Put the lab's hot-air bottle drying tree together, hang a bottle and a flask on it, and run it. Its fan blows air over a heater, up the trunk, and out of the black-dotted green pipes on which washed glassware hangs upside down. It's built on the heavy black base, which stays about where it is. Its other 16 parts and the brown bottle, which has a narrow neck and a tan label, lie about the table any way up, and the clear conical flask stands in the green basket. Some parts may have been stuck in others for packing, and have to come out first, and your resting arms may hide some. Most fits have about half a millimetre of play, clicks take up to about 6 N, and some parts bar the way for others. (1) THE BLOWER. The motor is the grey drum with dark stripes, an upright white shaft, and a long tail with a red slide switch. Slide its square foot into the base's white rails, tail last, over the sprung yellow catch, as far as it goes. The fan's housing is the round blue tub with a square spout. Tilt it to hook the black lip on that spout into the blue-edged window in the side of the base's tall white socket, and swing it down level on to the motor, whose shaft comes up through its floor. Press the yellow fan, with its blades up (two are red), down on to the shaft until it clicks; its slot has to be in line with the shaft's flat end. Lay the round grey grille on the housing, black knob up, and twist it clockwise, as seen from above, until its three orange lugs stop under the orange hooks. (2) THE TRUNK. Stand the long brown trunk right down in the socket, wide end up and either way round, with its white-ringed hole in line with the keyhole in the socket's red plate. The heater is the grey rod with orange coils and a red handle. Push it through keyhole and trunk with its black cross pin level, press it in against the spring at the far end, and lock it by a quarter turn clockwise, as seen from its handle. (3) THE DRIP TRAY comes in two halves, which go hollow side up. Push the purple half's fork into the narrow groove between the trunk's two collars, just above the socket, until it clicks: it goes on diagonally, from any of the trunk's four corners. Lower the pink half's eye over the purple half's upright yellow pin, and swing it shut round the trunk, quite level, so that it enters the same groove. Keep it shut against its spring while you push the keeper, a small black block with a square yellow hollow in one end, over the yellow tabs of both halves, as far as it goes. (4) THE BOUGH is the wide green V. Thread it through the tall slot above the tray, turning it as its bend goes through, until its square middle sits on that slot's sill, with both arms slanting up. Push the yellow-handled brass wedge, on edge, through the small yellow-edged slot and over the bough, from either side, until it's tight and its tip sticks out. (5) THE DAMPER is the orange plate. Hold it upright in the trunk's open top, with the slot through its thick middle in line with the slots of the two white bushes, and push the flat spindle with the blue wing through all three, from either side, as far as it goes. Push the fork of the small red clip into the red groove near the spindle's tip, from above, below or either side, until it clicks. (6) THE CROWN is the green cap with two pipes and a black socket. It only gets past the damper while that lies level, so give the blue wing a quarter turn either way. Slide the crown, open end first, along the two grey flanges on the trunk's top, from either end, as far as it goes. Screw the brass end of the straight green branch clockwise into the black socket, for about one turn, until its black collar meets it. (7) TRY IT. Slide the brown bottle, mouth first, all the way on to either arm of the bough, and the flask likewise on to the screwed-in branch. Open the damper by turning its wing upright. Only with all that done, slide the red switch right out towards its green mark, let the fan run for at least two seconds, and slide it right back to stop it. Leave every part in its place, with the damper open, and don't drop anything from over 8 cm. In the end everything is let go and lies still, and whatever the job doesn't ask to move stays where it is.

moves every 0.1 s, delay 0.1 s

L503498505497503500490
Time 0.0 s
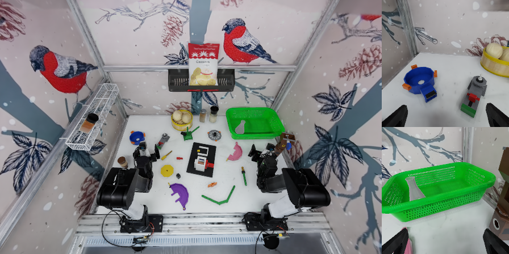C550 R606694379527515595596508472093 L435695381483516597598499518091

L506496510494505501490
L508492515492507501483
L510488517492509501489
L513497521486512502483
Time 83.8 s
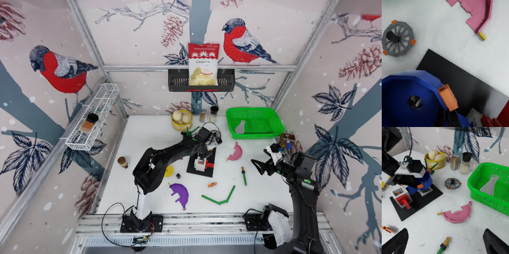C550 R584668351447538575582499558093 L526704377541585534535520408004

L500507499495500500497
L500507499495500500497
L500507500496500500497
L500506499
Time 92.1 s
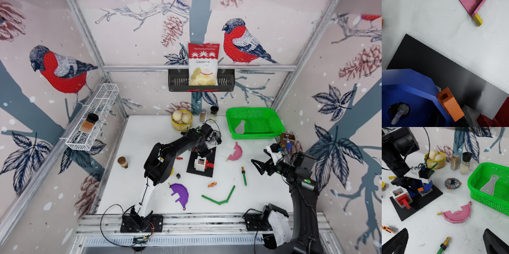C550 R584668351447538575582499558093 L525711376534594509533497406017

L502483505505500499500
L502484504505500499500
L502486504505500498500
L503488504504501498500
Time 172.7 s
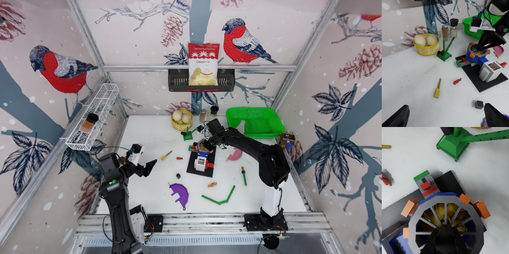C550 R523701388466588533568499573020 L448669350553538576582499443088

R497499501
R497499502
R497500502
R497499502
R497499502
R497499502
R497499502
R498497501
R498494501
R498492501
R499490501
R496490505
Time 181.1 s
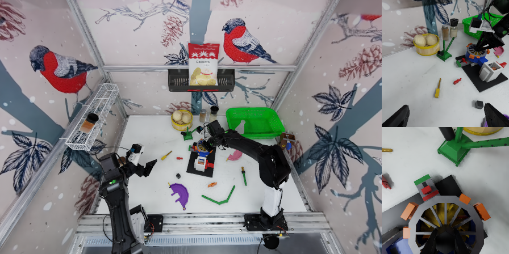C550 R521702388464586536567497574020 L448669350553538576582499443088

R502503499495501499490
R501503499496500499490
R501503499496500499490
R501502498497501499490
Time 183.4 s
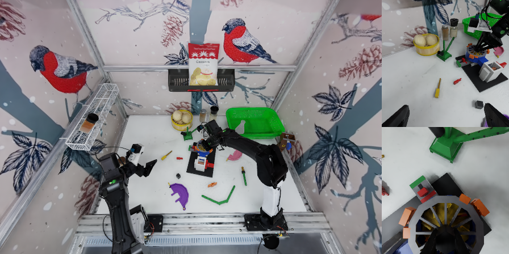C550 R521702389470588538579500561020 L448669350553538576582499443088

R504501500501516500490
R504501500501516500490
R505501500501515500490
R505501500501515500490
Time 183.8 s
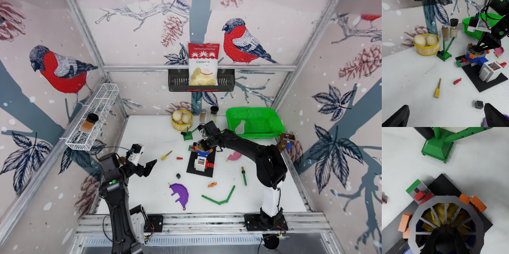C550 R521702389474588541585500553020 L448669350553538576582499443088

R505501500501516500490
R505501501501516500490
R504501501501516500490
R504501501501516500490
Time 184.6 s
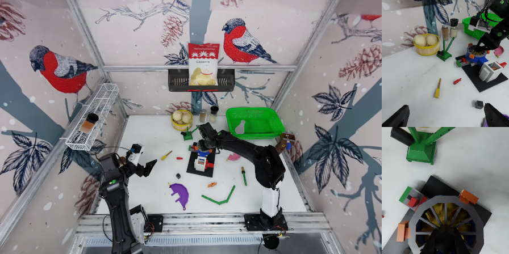C550 R521702389485587546595500531020 L448669350553538576582499443088

R503501500501508500490
R503501501501506500490
R503501501501506500490
R503501501501506500490
R503501501501506500490
R503501501501505500490
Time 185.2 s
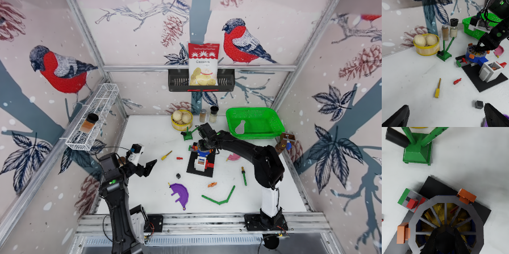C550 R522702389486587547596500529020 L448669350553538576582499443088

R502501501501505500490
R502501501500504500490
R502501501
R502501501
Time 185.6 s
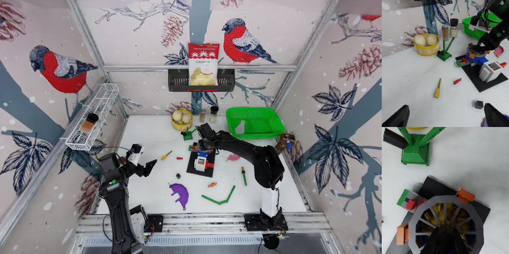C550 R522702388487587547597500526019 L448669350553538576582499443088

R502501501
R502501501
R501501500
R501500499500500500490
R501500499500500500514
R502500500500500500513
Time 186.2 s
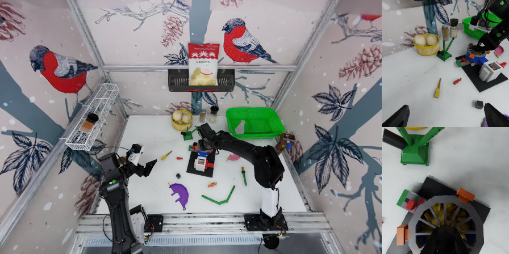C550 R522702389489587548597500523026 L448669350553538576582499443088

R502500500500499499512
R499500498500494499500
R498499498500492498500
R497499498500492498500
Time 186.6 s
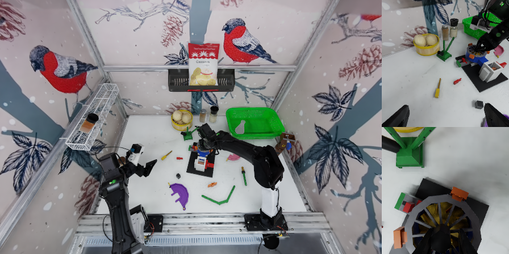C550 R523702389490587548598501519032 L448669350553538576582499443088

R498493495500492498500
R499487491500493498500
R502474484500494499500
R504461478500495500500
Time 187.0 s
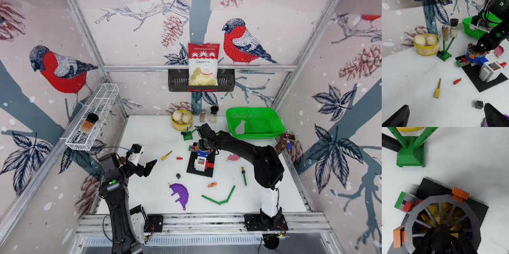C550 R523702388490587548598500521032 L448669350553538576582499443088

R503462479500496500500
R500464486502496502500
R498469495504497503500
R496471500505497504500
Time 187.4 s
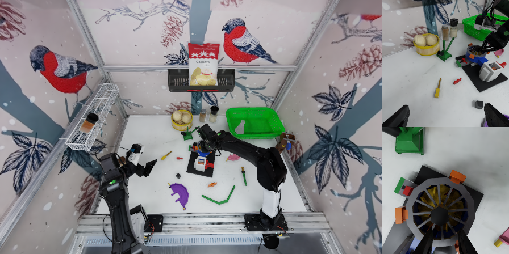C550 R525700382493590543597496523032 L448669350553538576582499443088

R495470502506497505500
R494470503506498505500
R494472503506498505500
R494479503504498504500
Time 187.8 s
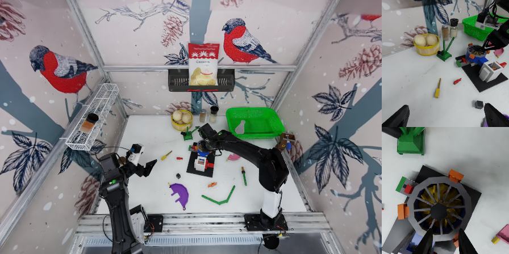C550 R525695382491588546597498523032 L448669350553538576582499443088

R494488503503498503500
R495494503
R497499501
R497499501
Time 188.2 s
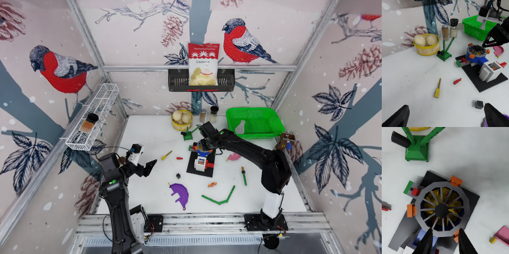C550 R524693383489588547597499525032 L448669350553538576582499443088

R497499501
R497499501
R498499501
hold
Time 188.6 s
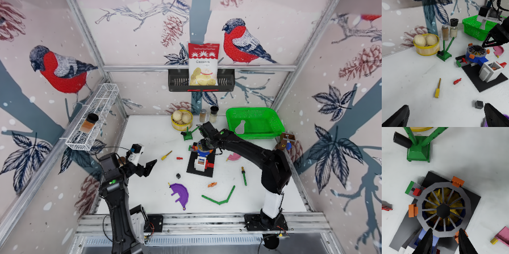C550 R524693383488588547597499525032 L448669350553538576582499443088

hold
hold
hold
R513495493501502500508
R525491486502503500508
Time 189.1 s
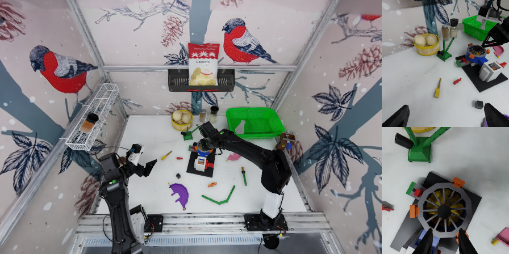C550 R524692383488587547597500525035 L448669350553538576582499443088

R531490483502503499505
R537490482502504498512
R540494483502505497511
R546499481502506496506
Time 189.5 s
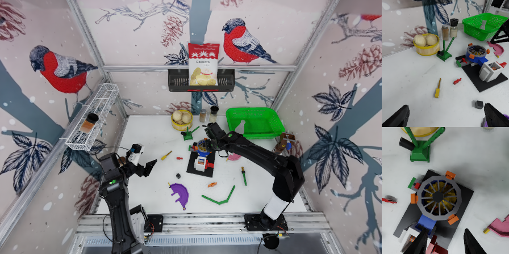C550 R533685375486585551597502523050 L448669350553538576582499443088

R537502485501505496500
R536499487502505496511
R538499487502505496511
R546501482502506495506
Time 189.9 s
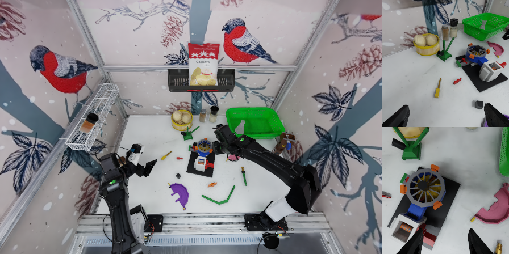C550 R543681370488583555598502520061 L448669350553538576582499443088

R539502486501505495500
R540502488502506495511
R543505489501506494511
R550508487501507494506
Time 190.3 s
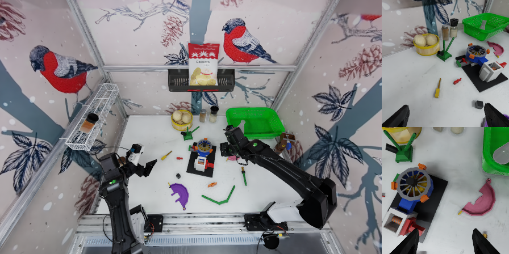C550 R554677367490580560599501515071 L448669350553538576582499443088

R541506491501506494500
R540506492502506494511
R542509494502507494511
R550511493502508495506
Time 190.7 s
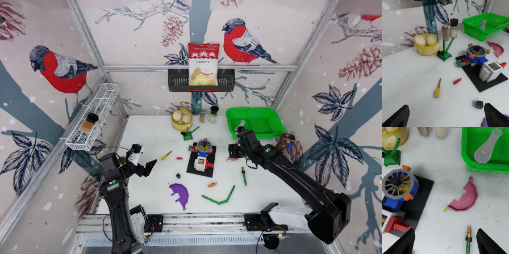C550 R564676365494577563600500509082 L448669350553538576582499443088

R540508496502507496500
R537505497503505496506
R537506498503505497506
R543508496504505497500
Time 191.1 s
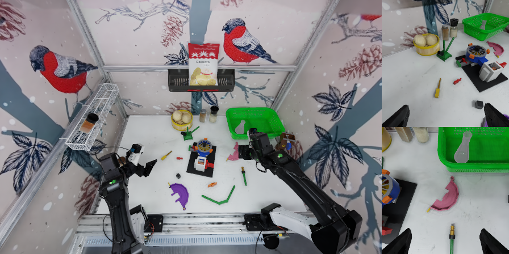C550 R577674363501573568600498501087 L448669350553538576582499443088

R534508497503504498500
R531506498503503498500
R532506499503503498500
R540507498503505498500
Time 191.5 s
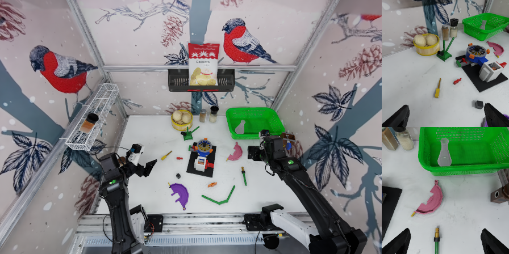C550 R590672362507569572600497493087 L448669350553538576582499443088

R531508498502503499500
R529506499503502499500
R531506500503502499500
R537506498504503499500
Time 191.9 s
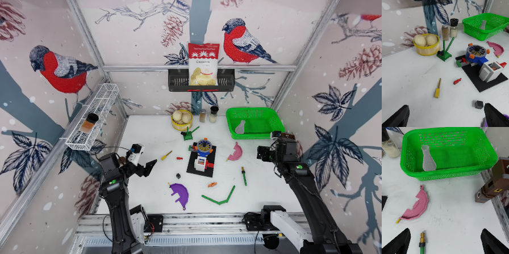C550 R602671360514564575599497485087 L448669350553538576582499443088

R528506499503502500500
R525506500503500500500
R528505502504500500500
R530507501504501500500
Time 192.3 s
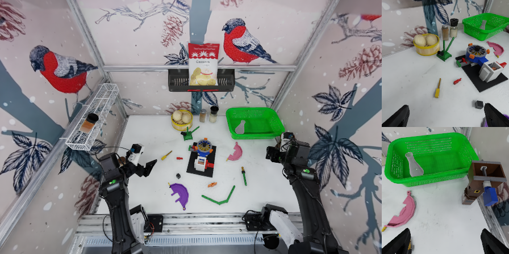C550 R614669359520560578597497478087 L448669350553538576582499443088

R533507506504502500500
R533508512504501501500
R523509512
R522509517502499501500
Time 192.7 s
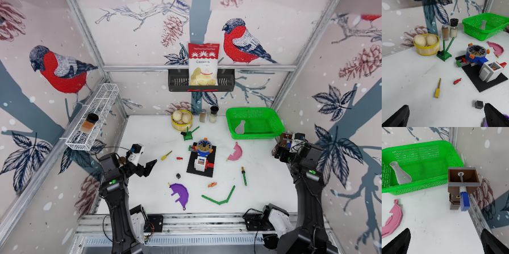C550 R627670360525557579596498471087 L448669350553538576582499443088

R519507521503498500500
R516507519
R517505519
R514501520503499499500
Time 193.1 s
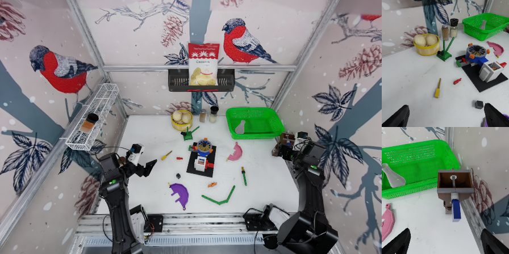C550 R631672364524556579596499472087 L448669350553538576582499443088

R515501521
R512500516
R510500513
R509500512
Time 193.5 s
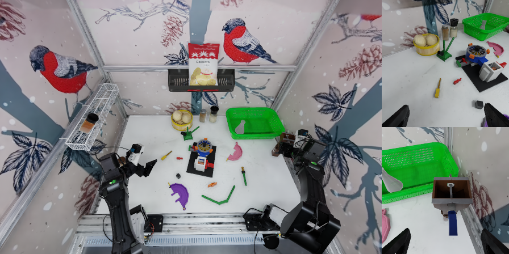C550 R633672368524555580596498473087 L448669350553538576582499443088

R510501513502501500500
R510504512
R510503511
R510503511
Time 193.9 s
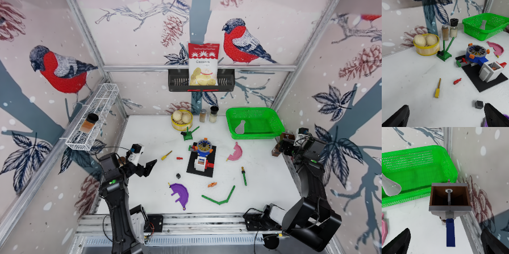C550 R635673371524554580596498473087 L448669350553538576582499443088

R509502511
R508503508
R506503506
R505503504
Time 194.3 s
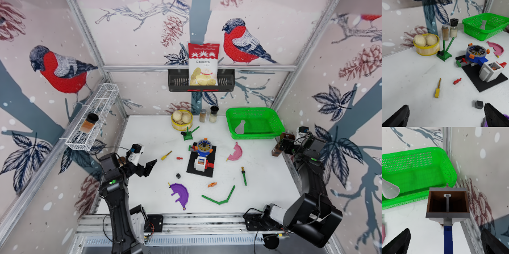C550 R636672373524554581596498473087 L448669350553538576582499443088

R505503503
R505504503
R505504503
R504504503
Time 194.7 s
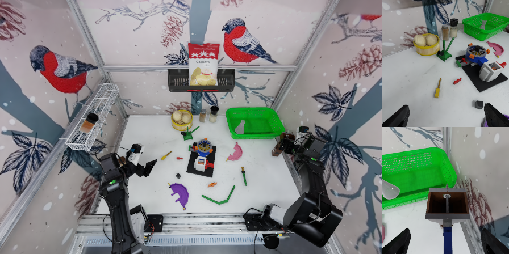C550 R637673373524554581596498472087 L448669350553538576582499443088

R502501502
hold
hold
hold
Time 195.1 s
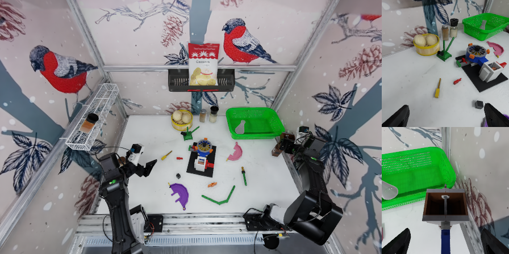C550 R637673374525554581596498472087 L448669350553538576582499443088

hold
hold
R503506508
R505509515
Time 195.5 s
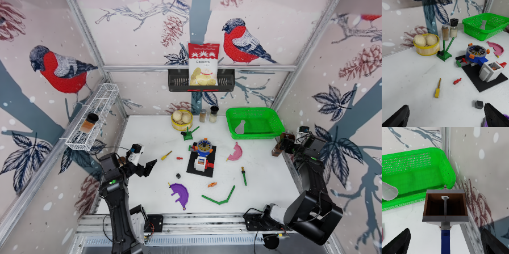C550 R638673374525554581596498472087 L448669350553538576582499443088

R506510517
R505508516
R504503514
R503501514
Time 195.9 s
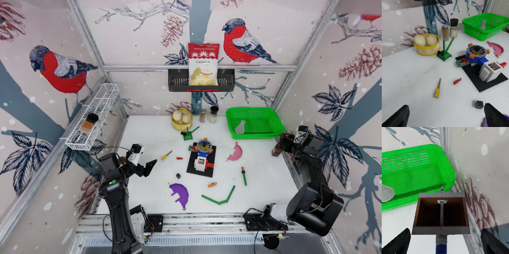C550 R640677379524555580596500472087 L448669350553538576582499443088

R503502512
R502503511
R502503510
R502503509
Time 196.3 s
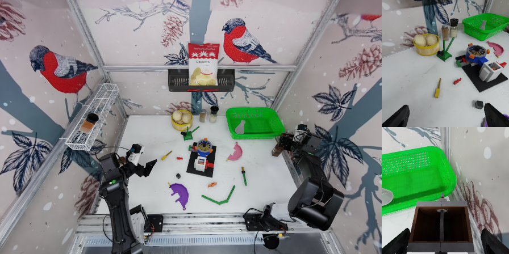C550 R641678382523554581596500472087 L448669350553538576582499443088

R502503509
R501503506
R500502504
R500501502
